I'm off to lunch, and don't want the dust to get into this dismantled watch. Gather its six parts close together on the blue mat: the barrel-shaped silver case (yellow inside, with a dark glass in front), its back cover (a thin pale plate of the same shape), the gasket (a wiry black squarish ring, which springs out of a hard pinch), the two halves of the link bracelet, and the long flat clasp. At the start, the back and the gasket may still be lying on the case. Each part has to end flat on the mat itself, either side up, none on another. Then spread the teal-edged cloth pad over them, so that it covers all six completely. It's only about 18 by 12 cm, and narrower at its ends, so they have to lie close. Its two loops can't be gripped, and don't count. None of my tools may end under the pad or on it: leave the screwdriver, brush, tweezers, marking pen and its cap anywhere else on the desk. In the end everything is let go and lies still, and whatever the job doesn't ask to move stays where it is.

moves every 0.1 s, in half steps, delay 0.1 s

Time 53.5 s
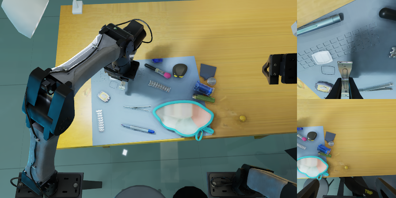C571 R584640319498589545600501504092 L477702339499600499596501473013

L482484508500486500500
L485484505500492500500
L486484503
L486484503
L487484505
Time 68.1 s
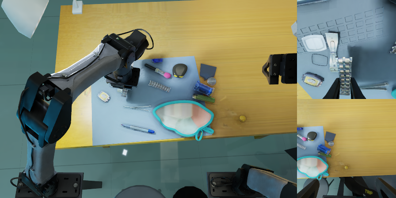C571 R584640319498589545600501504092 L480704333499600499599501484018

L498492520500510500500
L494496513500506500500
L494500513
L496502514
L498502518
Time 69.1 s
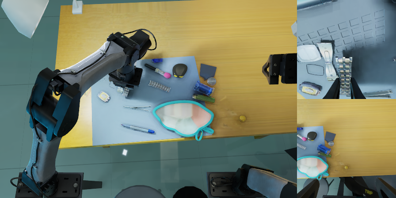C571 R584640319498589545600501504092 L480707333497600496598502480018

L500486519507502496500
L500486519507500496500
L503488514505500496500
L503490509
L504492505
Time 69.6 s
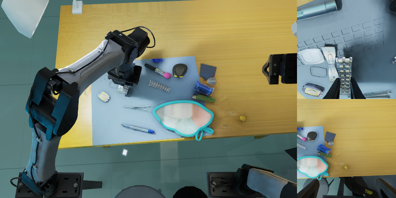C571 R584640319498589545600501504092 L480707335498600497598501480018

L503494501
L503494501
L503496501
L500496500
hold
hold
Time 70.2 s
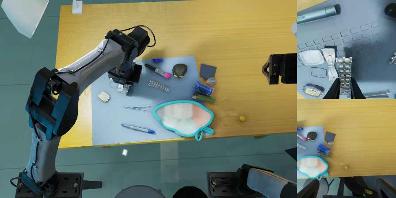C571 R584640319498589545600501504092 L480706336499600498598501480018

L499504498
L499510498
L499510498
L499516496501498502500
L497522492
L497522491
L496520489
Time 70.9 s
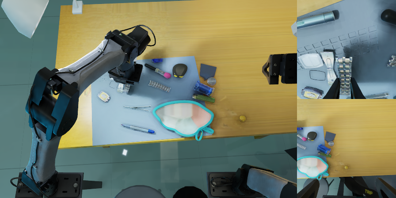C571 R584640319498589545600501504092 L481707337500600500598500480018

L497516491
L494516489497496503500
L494514487495496504500
L494516487495496504500
L494512489497496503500
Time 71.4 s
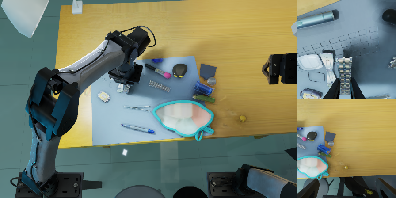C571 R584640319498589545600501504092 L481708337500600500598500480018

L495510491
L498506494
hold
hold
hold
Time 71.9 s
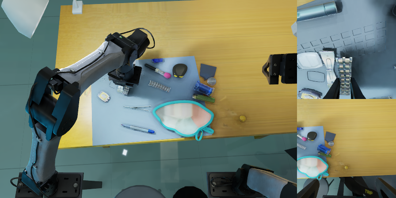C571 R584640319498589545600501504092 L480709336499600499598501482018

hold
R477520506497490499460 L500500500500502500514
R455538511495480498460 L500500500500502500506
R439554514494472496462
R437554519497470492482 L500484500
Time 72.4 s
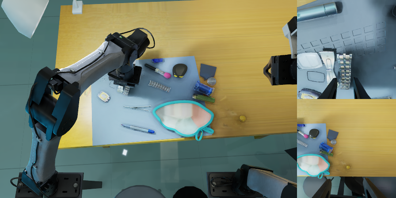C571 R578645320493591541599502512044 L480709336499600499598501482025

R440550523501470491490 L500468500
R443546524503472490500 L500454500
R443548526503472490500 L492440494500500500509
R441550526501470491500 L482432485500500500509
R442552528499470492500 L473430477501500502506
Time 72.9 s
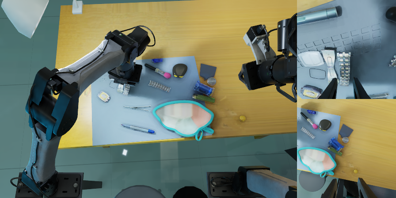C571 R564655322488592536595500532035 L480706336499600498598501482033

R441558531499470490500 L454430463506500500500
R441566531497468491500 L436440448506500500500
R440566529497468491500 L427456440508498499500
R440564529497468491500 L430462456513498495500
R436564528497468491500 L431466464515498495500
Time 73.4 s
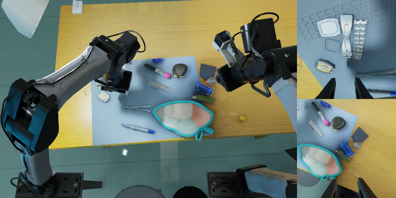C571 R551666325484594529586499551035 L469699324497600499599502484033

R437564526497468491500 L434468468515500495500
R436566524497468491500 L437468469517500494500
R438568523497468491500 L435470465517500494500
R438568523497468491500 L435472465515500495500
R438570521495468491500 L435472463515502495500
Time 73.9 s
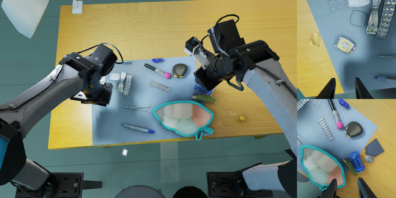C571 R538678329482596522573498568035 L455695313499600504599502487033

R436570522495466491500 L435474463516502497500
R436564522496466493500 L434476461516502497500
R433556527498466494500 L433476459514502497500
R428548531501466496500 L433478458514502497500
R430542530501466497500 L435480459512502498500
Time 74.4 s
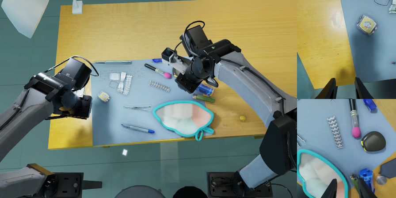C571 R526691331484598512558499581035 L442692304501599512599500489033

R448532522501474497500 L454484469508504499500
R457528517499478498500 L461486471504504501500
R461524515500480500500 L464492470
R459526516500480500500 L461492465501504502500
R463526510497482499500 L466490467
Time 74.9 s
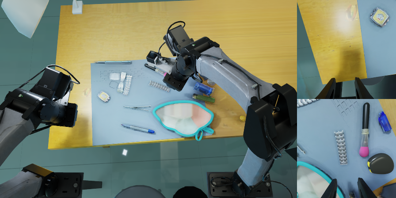C571 R519697334484598510548499588035 L435690300502598517600500490033

R468524507497484499500 L473492471
R470518506498486501500 L476494474
R474516505496488501500 L479496475498504501500
R474518505496488501500 L481496477
R474518505496488499500 L483494476
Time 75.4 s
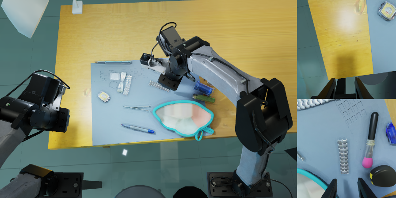C571 R515700336484598509541498591035 L430689296501598519600501490033

R475520500496490499500 L484494478
R478514499496492501500 L490496482
R486512496496494501500 L495498485
R489508498496494501500 L498498488
R489508498496494501500 L498498488
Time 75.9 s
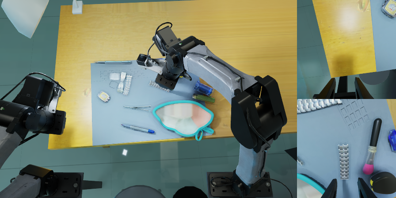C571 R513701336484598508539498592035 L428689295501598519599501490033

R489508498496496501500 L499498490
R489508498496496501500 L499498490
R490508497 L499498490
R494506496 L499498492
R499502496 L501500496
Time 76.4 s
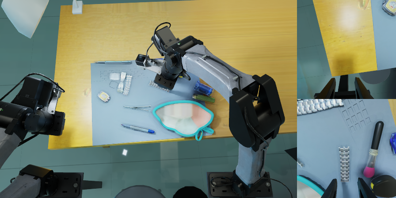C571 R512702336484598507537500593035 L428688294501598519599502489033

R499500496
hold
hold
hold
hold
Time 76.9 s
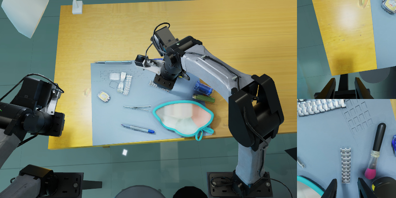C571 R511702336483598507537500593035 L428688293502598518599501488033

hold
R498514501
R494526500
R491534499
R491538499499500498500
R495534498
R497534497
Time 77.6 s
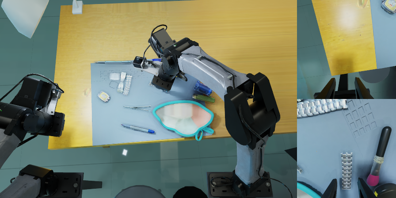C571 R509706336483598506536500593035 L428688293502598518599500488033

R501526496
R504522494
R508520493
R509520490
R509520490
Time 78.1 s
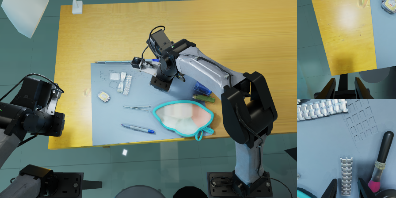C571 R508707337483598507535499594035 L428688293502598518599500488033

R508516491
R505508496
R503510501
R503514501
R503518501
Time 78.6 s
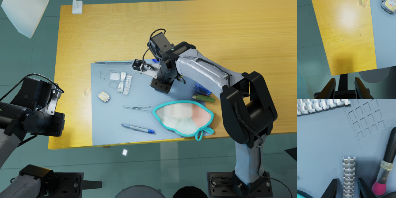C571 R509710336483598506536500593035 L428688293502598518599500488033

R503514501
R503508501
R503504501
R503504501
R503504501
R503506501
R503506501
R503504501
R503504501500498500479
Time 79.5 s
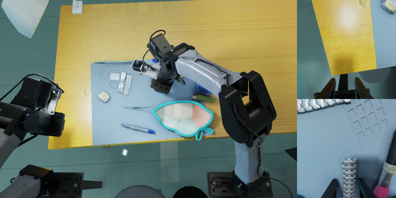C571 R509711336483598506536501593035 L428688293502598518599501488033

R503504501500498500479
R504504499499498498489
R504506499499500498495
R504504499499500498495
R504504499499500498495
R504478499499500498505
R504450499
R502424499
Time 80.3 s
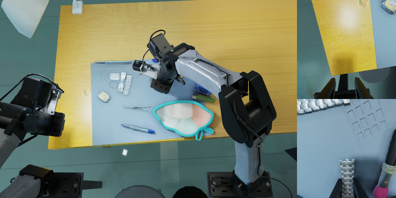C571 R509711336483598506536500593019 L428688293502598518599501488033

R501398502
R491384505
R484380503503504503500
R485400499503520501500
R485422494503536501500
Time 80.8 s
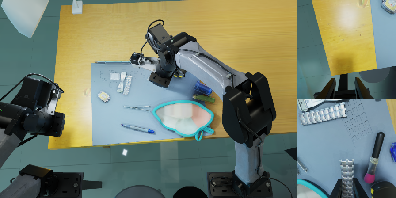C571 R506698338483598506538501593019 L428688293502598518599501488033

R487444492502548499500
R486448496502556499500
R481448506504560501500
R477450512507562502500
R477460512506562500500
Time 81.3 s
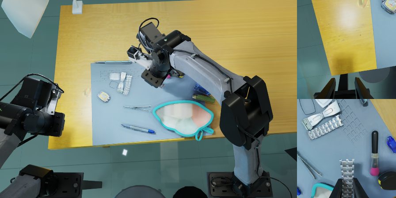C571 R503696336486599508560502580019 L428688293502598518599501488033

R476472510504562499500
R476480510504564499500
R478480510504564499500
R479476512504564499500
R479472512504564499500
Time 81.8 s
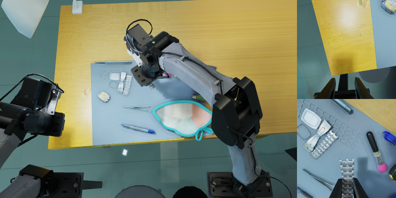C571 R497696337491599513585501552019 L428688293502598518599501488033

R479472512506564498500
R482474508504564499500
R483476506503564497500
R486478507503564497500
R489480506505564496500
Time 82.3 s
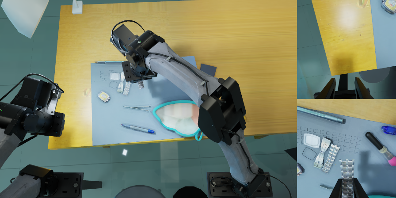C571 R491696339495599515597502523019 L428688293502598518599501488033

R494482502502564495500
R496486501502560495500
R496490501502556495500
R506488498504540494500
R509490497504526492500
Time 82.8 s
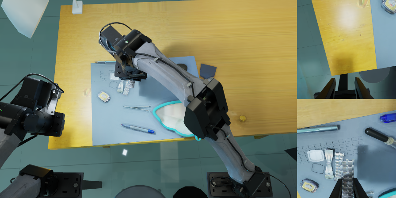C571 R486698340500599516599501489019 L428688293502598518599501488033

R512488498504516494500
R511492501504510494500
R507496502504506494500
R507502502504504494500
R507504502504504494500
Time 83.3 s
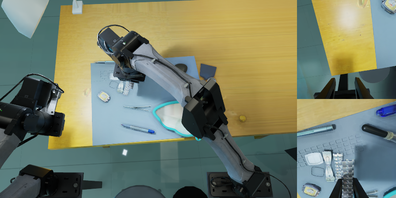C571 R486699340502599515598501482019 L428688293502598518599501488033

R505502502504502494500
R504494505505502496500
R502492506506502498500
R502488506508502497500
R504488505506502498500
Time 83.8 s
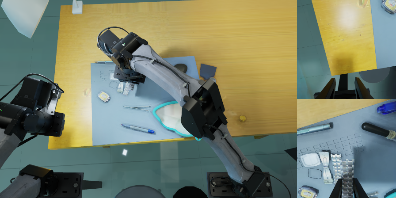C571 R486701339503599515598500481019 L428688293502598518599501488033

R503488503506502498500
R503490503
R503490501
R501490502
R500488500
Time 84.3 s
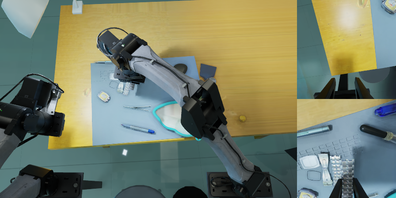C571 R487701340505598516598498481019 L428688293502598518599501488033

R498488501
R498488501
R498488501
R498488501
R498488501
R498490501
R498490501
R498490501
R498490501
R498490501
R500494500
hold
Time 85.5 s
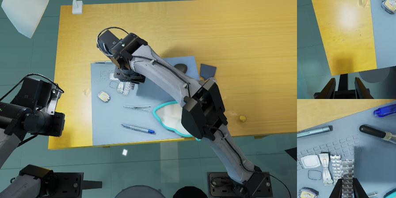C571 R487700340505598517598499480019 L428688293502598518599501488033

hold
hold
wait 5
R500516500
R499528498
R499530498
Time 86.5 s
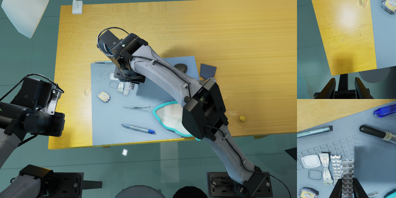C571 R487701339505598517598499481019 L428688293502598518599501488033

R496526501
R493516504
R493514504
R493512504
R495504504
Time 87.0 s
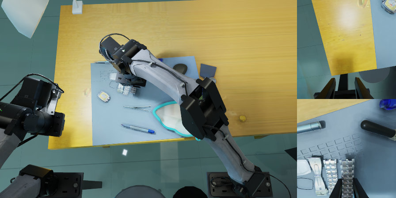C571 R488708339506599516598497481019 L428688293502598518599501488033

R495504504
R495506504
R495508504
R497504503
hold
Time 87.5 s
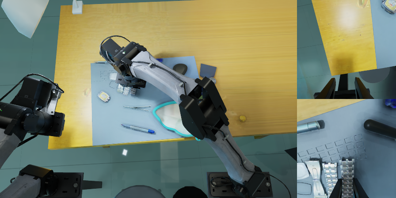C571 R488710339505598517598498480019 L428688293502598518599501488033

hold
hold
hold
hold
R500500500500498500514
R500498500500498500506
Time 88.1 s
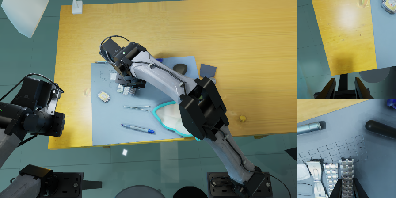C571 R487710339505598517598499480023 L428688293502598518599501488034

hold
hold
hold
hold
hold
R499472498
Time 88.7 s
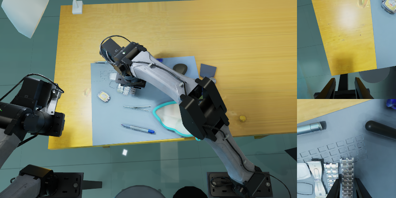C571 R487709339504598517598499481025 L428688293502598518599501488034

R497442499
R485436494502488499523
R475442488503474501523
R469474472501460496512
R465490465501452496500
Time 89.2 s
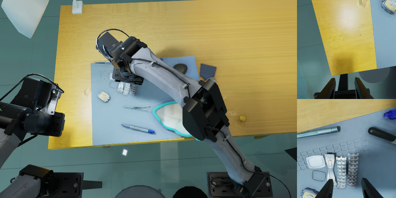C571 R483701339501598521599502490047 L428688293502598518599501488034

R458494470503448497500
R455496473504446501500
R451498479507444502500
R447500480506444504500
R440500480506444506500
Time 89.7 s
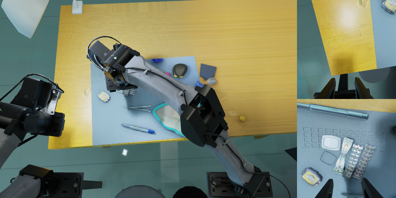C571 R477700334497597522598498519047 L428688293502598518599501488034

R440500478507444508500
R440500478507444508500
R438498479507444508500
R449496488505458509500
R454496488504460507500
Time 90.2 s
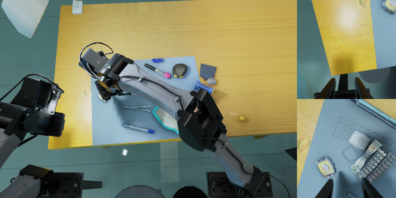C571 R469701330489597523587498550047 L428688293502598518599501488034

R456498490503464508500
R456498490503464508500
R456502490503468509500
R457504491503474509500
R459508493503478508500
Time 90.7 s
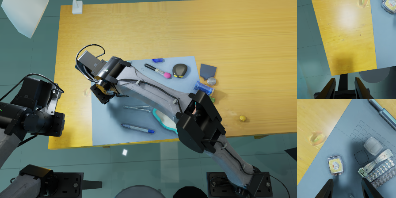C571 R464700328483596523575497566047 L428688293502598518599501488034

R463512491501480508500
R463516491500480506500
R466516493500484506500
R473518495498488505500
R475518496498492505500
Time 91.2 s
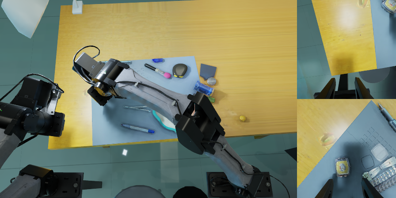C571 R461700326480595523568497573047 L428688293502598518599501488034

R478518499498496505500
R478518499498496505500
R478518499498496505500
R481518500
R485518501
